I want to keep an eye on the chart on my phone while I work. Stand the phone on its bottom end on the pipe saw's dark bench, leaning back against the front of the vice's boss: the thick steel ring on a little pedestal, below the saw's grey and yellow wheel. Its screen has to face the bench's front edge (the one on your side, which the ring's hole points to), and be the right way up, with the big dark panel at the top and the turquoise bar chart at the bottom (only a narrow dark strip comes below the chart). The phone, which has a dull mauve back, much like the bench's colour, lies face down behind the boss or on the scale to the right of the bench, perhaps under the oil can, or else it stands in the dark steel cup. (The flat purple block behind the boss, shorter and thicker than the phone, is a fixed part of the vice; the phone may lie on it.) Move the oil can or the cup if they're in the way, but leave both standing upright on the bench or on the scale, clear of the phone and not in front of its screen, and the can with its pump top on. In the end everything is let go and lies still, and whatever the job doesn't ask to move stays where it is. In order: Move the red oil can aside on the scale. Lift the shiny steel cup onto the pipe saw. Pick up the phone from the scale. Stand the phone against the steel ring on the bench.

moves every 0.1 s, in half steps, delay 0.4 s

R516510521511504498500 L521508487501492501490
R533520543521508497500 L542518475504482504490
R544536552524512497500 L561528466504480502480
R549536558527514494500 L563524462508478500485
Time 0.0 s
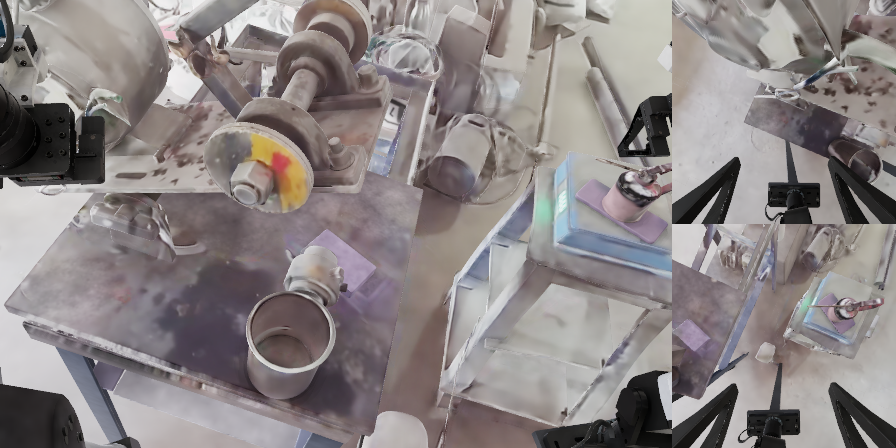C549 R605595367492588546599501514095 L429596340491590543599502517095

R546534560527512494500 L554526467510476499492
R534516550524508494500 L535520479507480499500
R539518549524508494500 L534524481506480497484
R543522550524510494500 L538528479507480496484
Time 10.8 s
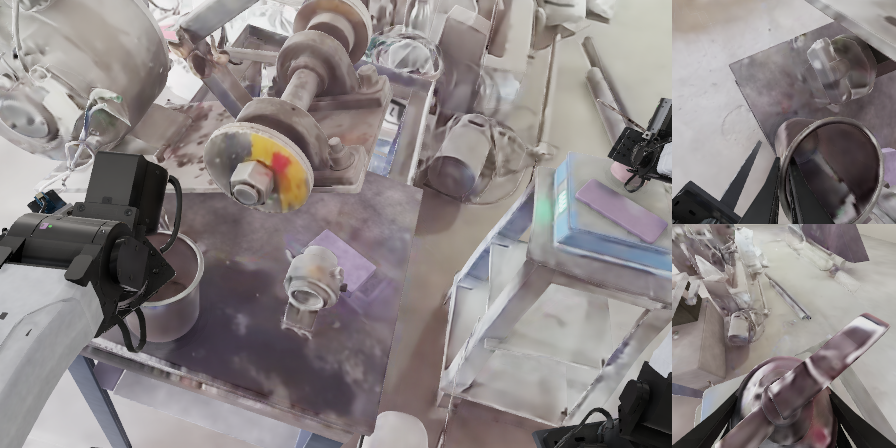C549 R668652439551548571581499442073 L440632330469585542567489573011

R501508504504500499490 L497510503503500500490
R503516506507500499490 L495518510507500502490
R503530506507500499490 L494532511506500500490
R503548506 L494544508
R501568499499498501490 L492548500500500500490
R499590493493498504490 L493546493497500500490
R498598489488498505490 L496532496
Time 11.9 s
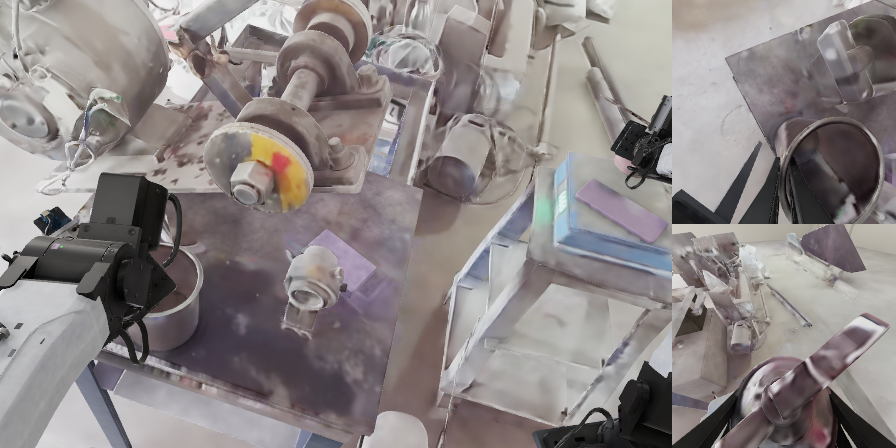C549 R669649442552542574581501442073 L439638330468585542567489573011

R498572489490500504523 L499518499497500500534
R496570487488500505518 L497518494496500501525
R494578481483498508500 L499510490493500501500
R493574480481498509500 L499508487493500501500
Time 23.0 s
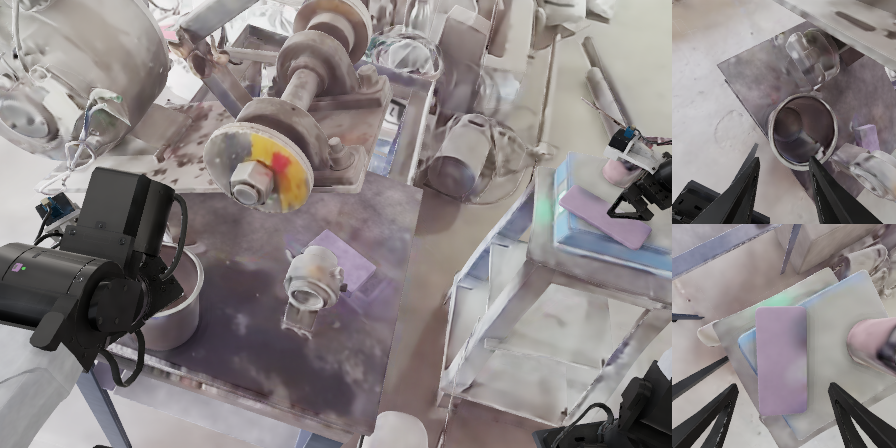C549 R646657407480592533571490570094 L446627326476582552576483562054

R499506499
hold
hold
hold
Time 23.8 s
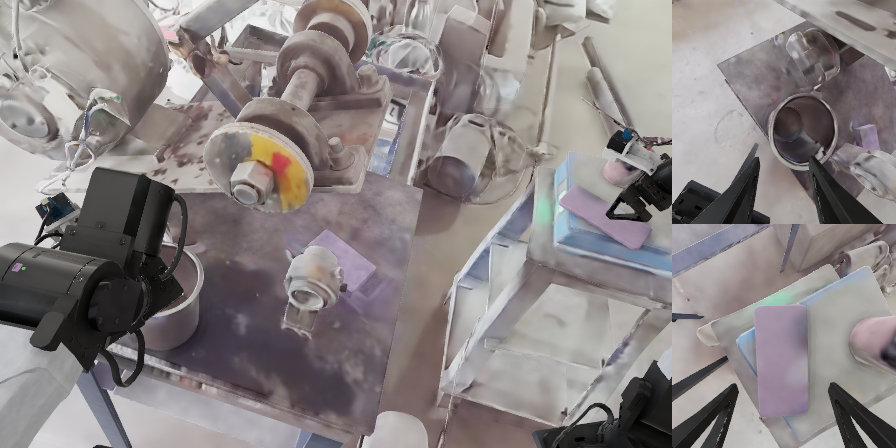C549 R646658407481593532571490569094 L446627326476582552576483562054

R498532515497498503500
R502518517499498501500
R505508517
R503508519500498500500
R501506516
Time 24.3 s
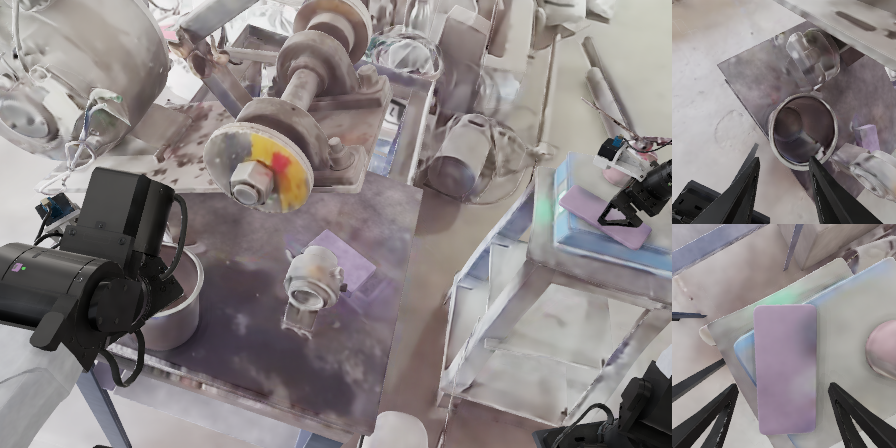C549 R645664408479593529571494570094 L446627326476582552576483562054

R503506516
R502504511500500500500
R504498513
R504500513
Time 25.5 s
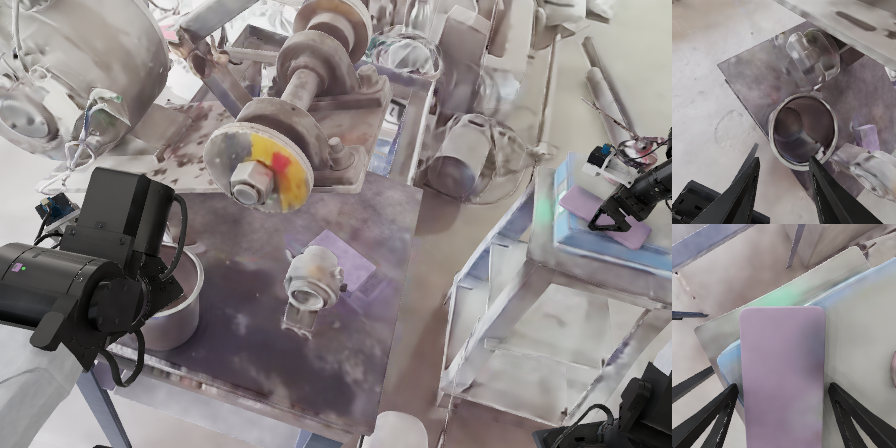C549 R644671410478594527570497571094 L446627326476582552576483562054

R501504501
R500504500
R499504499
R499504499
R499504499
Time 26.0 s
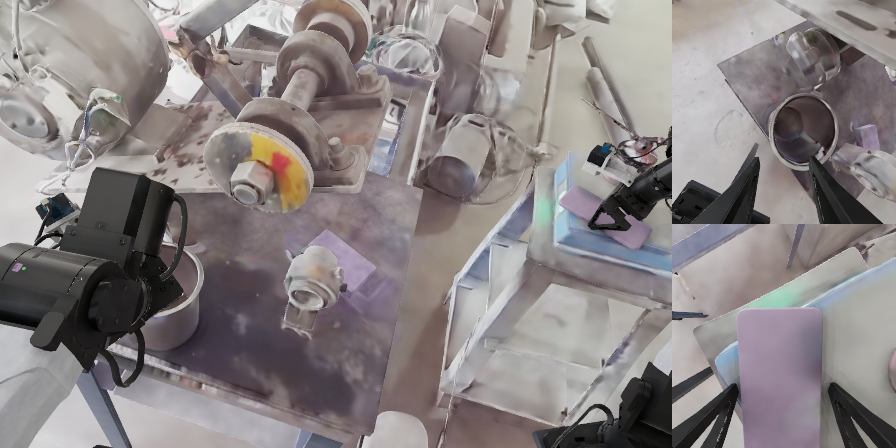C549 R645671411478594527570497571094 L446627326476582552576483562054

R499504499
R499504499
R499504499
R499504499500498500467
R499504499500498500467
R500504497500498500481
R500504497499500501486
R500504497499500501486
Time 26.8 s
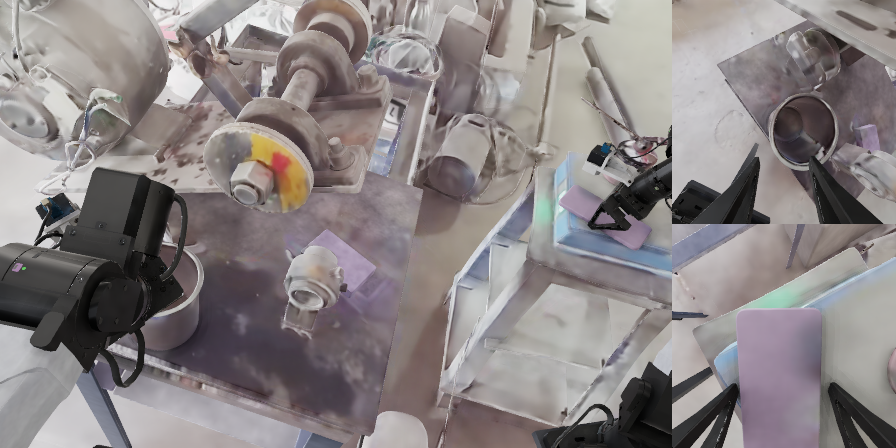C549 R645670411477594527570497571087 L446627326476582552576483562054

R500504497499500501486
R500504497
R500504497
R498476491
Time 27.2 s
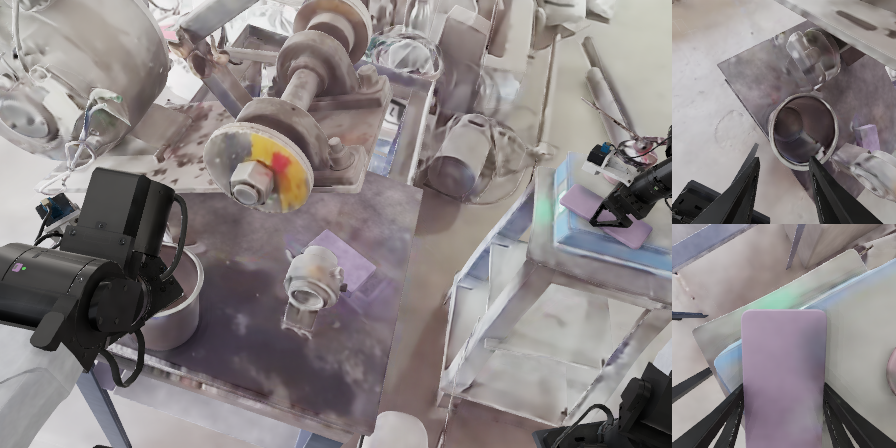C549 R645670412478594527570496571076 L446627326476582552576483562054

R495450486
R496442490
R499436496
R499436499
R503440506
R504446510509500498490
R504448513509500498490
R505448514510500496490
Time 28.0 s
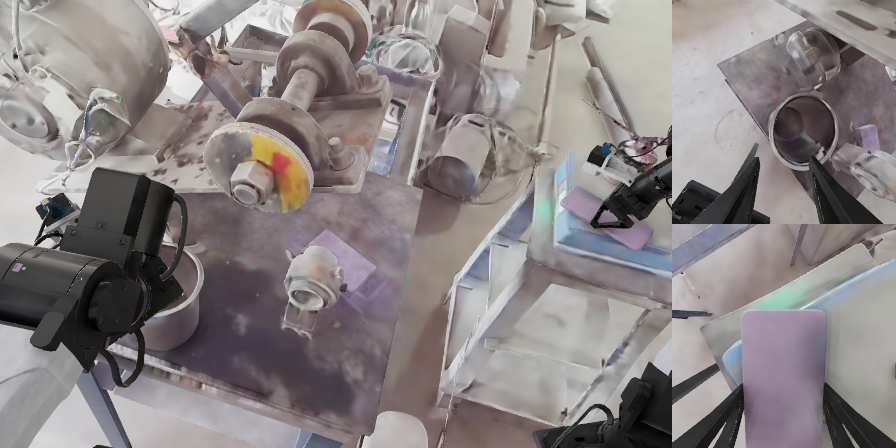C549 R644670410476594523570500571076 L446627326476582552576483562054

R503446516511500498490
R503450516511500498490
R504454513511500498490
R502458511509500498490
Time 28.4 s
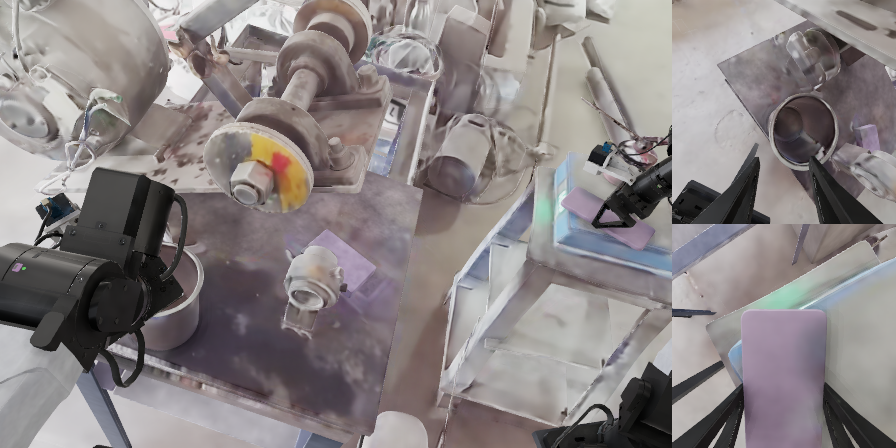C549 R644669409476595521570502571076 L446627326476582552576483562054

R501464510509500498490
R501476507507500499490
R498490504
R497504500
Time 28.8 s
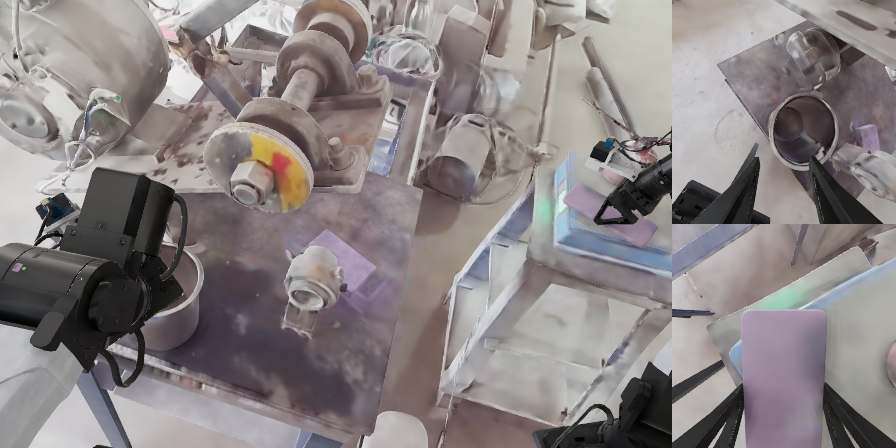C549 R644667410477595523570500571076 L446627326476582552576483562054

R497510500
R497510500
R497510500
R499510499
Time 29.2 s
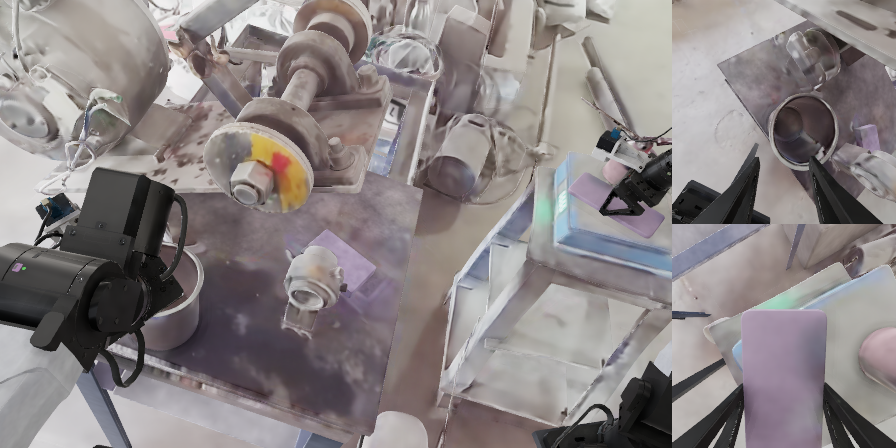C549 R645662411478594526570496571076 L446627326476582552576483562054

R499510499
R499510496
R499510496
R499508496
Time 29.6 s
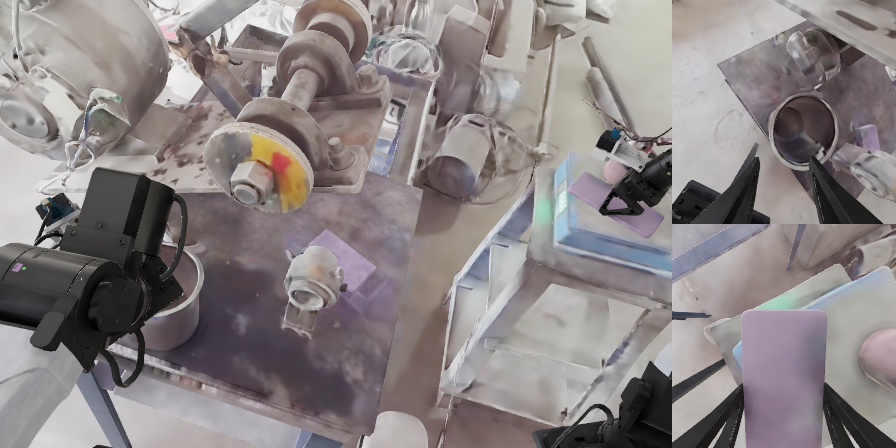C549 R644662411478594526570497571076 L446627326476582552576483562054

R499506499
R500504500
R500504500
R500504500
R500504500
R500504500
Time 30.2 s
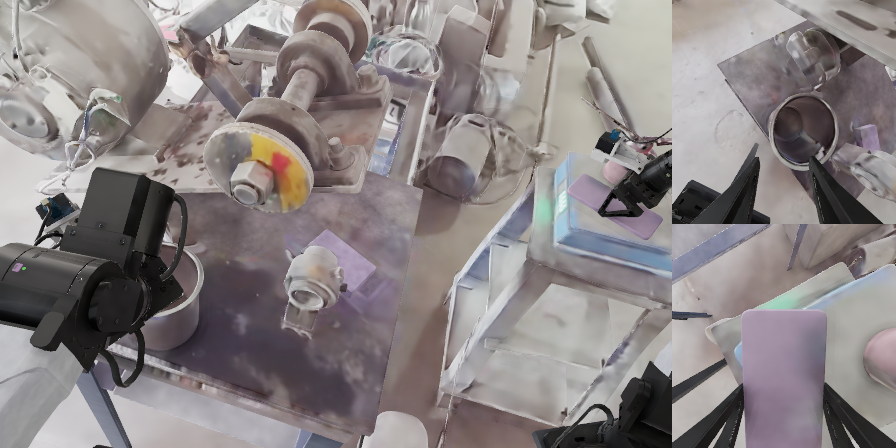C549 R644662410477594526570497571076 L446627326476582552576483562054

R500504500
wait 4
R488478492503498506490
R472452484508496512490
R461428478510494518490
R448408469513494518490 L510492502507506499500
R441394467516494518490 L521484505513510496500
R430396461516492521490 L528476507519514494500
R445424472512494516490 L524480508517512495500
R436440471508494517490 L529476509519514494508
R430450467506494519490 L538476509520518493508
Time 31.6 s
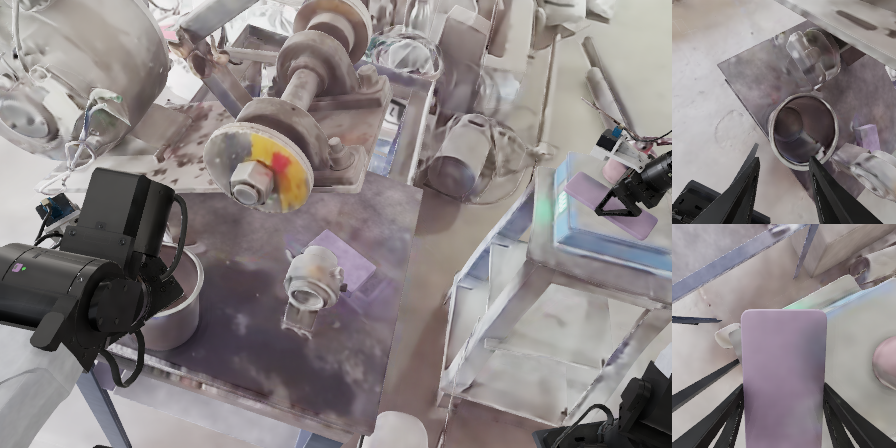C549 R639658408470591527569501572076 L446627325476582552577483562054

R416446457507492520490 L546474512523524493505
R435444470509494516490 L533478510520516493500
R435440475509496516490 L533474510520516493506
R431444474509496519490 L538472509522518491505
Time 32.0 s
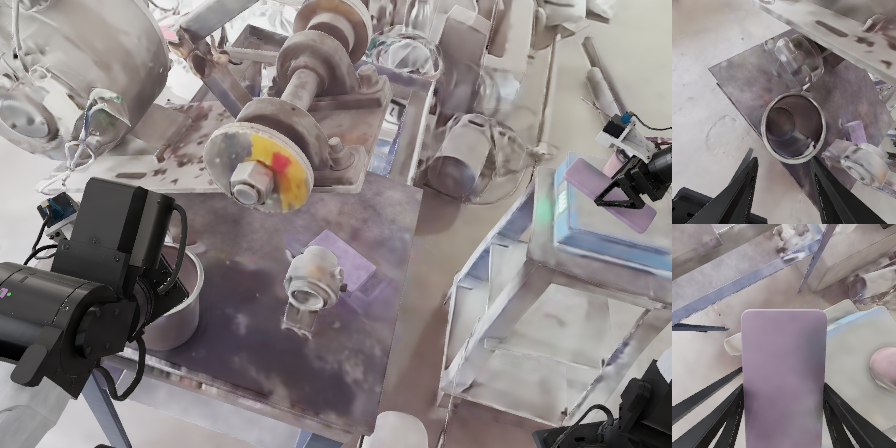C549 R631649403462587531567503574076 L449624325481578559580477556059

R417452462506496522490 L545468508525524491500
R432456470506496519490 L535472509520518493500
R433452474508498517490 L535470509520518493505
R432452472509498519490 L539468508522520491505
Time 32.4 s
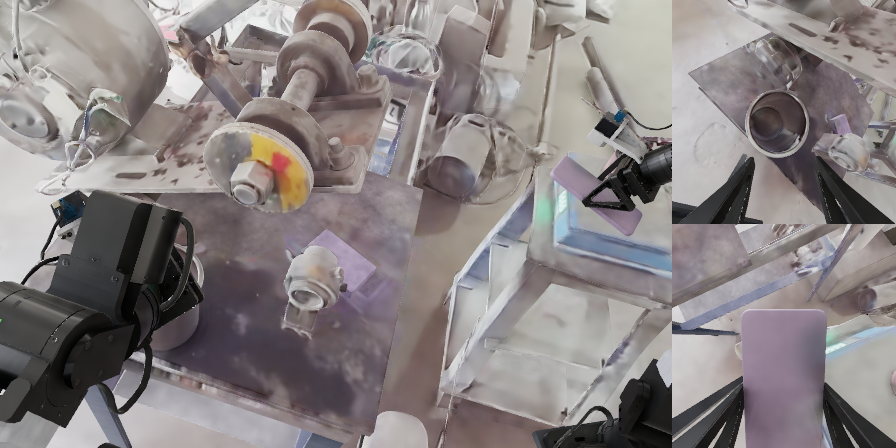C549 R621645399455584530563507577076 L453622326488574567584471546066

R417452462507496520490 L547464504526524490500
R432454472508496517490 L537468505522518491500
R435452475509496519490 L534468505522518491506
R432456472509496522490 L535466503523518493506
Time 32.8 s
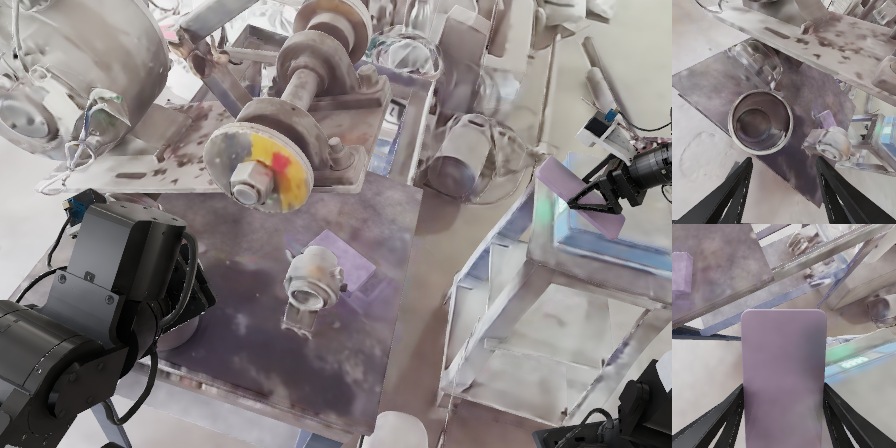C549 R610642394447580529560511579076 L458619326496568573587466536070

R420456462507494523490 L542460502526522490500
R434458468507496520490 L535464503522518491500
R434452471507494520490 L532462503523516490505
R432454470509494522490 L535462500523518490505
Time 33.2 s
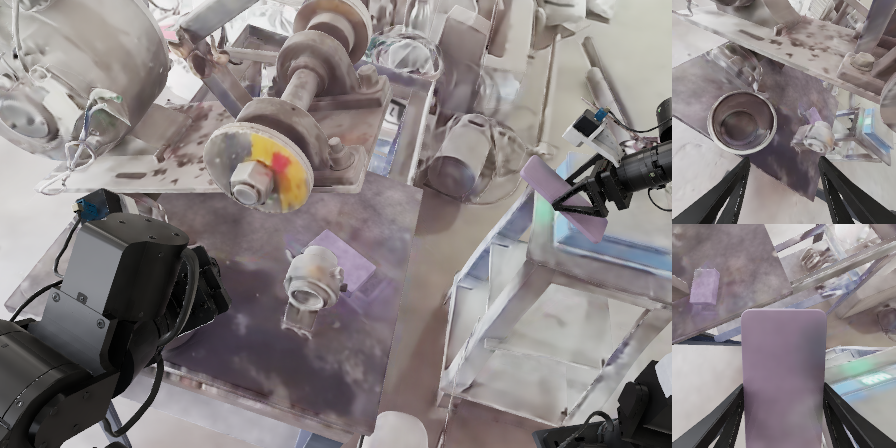C549 R599638388440575528556515581076 L463617326507561579589461523077

R421454460509492525490 L543458497526522490500
R437458468507494520490 L533462500522516491500
R438454467507494523490 L531462499523516490506
R435454467507492523490 L533460497523518490506
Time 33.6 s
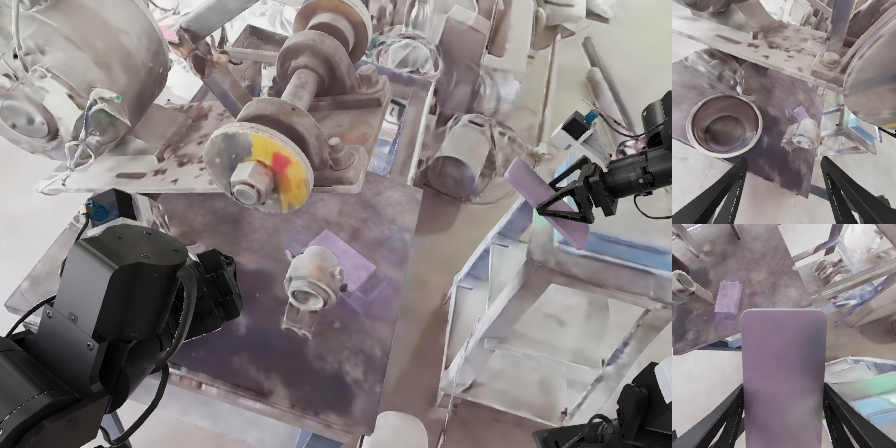C549 R590635383434571525552519583076 L468614325515556582590458513080

R423456453507490526490 L539456492526522487500
R437456463506492522490 L533458495522518488500
R440454463506492524490 L534456493522518488506
R440452463506490524490 L536456492525520489506
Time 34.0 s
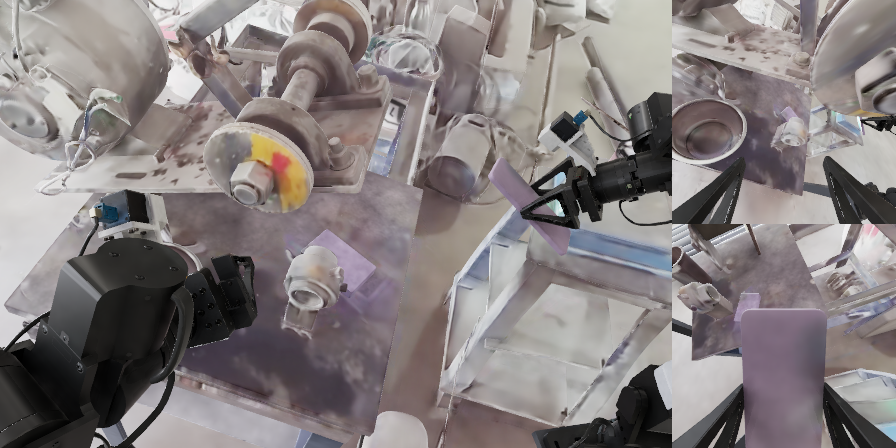C549 R580632377428565523546521586076 L472611324523549584589455501086

R429454451506486527490 L542454489526522487500
R441456459504490523490 L532458490523518487500
R444452459506490524490 L532452490523518487500
R444450456504488526490 L533450489523518487500
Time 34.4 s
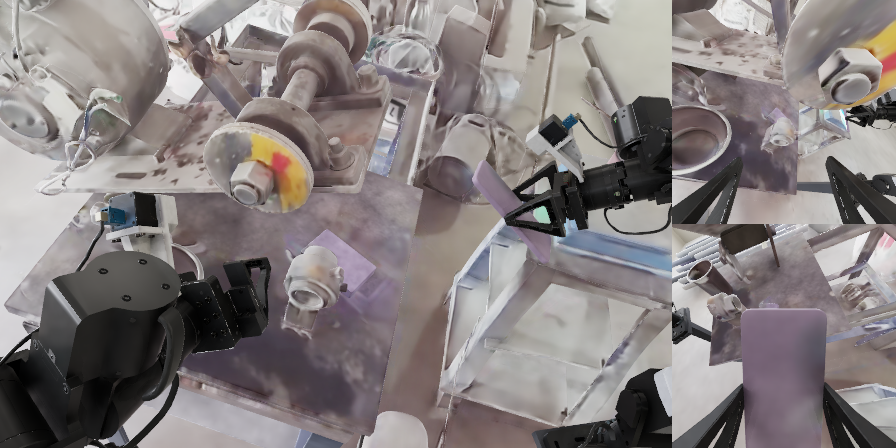C549 R570629371422559519540524588076 L477608323533541585588453489091

R435448446506484527490 L539448484525522486500
R447452456506488524490 L533454486522518486500
R449450455506486524490 L530454486522518486500
R447448453504486526490 L533452483525520486500
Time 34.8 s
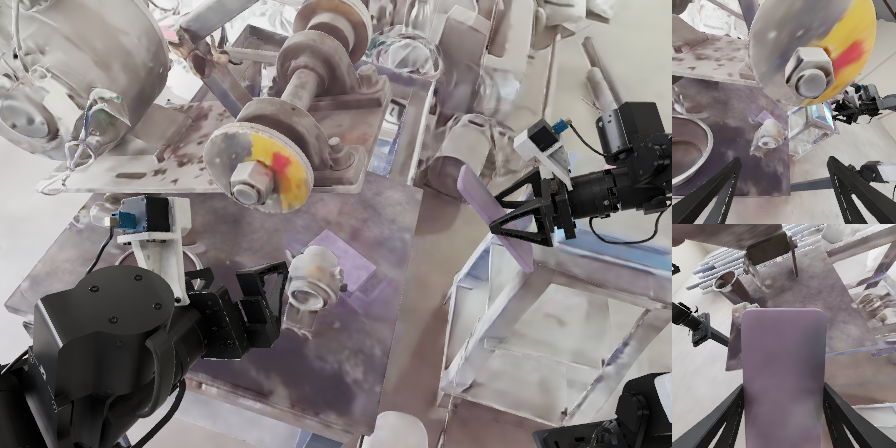C549 R561626363416552513532528591076 L481605321542533584585453477093

R439446442504482529490 L539448478526524484500
R454452455504486523490 L531452480522518486500
R457446458506486524490 L529450479521518484500
R454444455506484524490 L532448476522520483500
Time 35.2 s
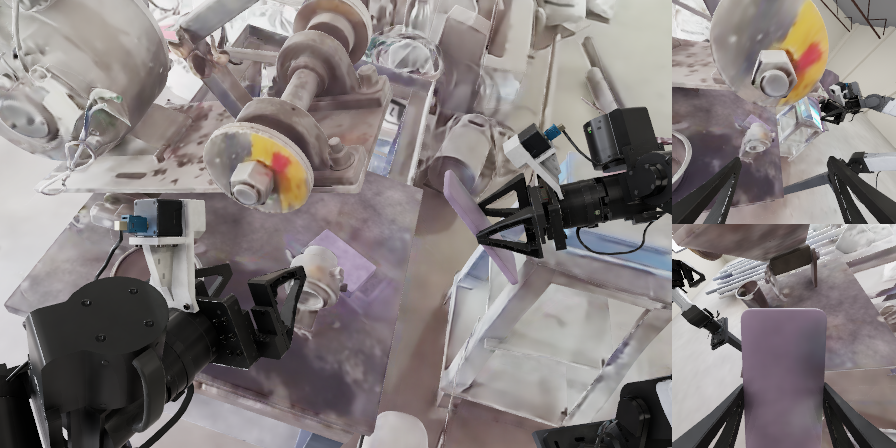C549 R552622355411545507522530593076 L486602319550526582581453465093

R448442439506480527490 L537446472525522483500
R460446453506484524490 L528452477521518484500
R464442454507484526490 L525448474521518484500
R461438451507482526490 L526446472522520483500
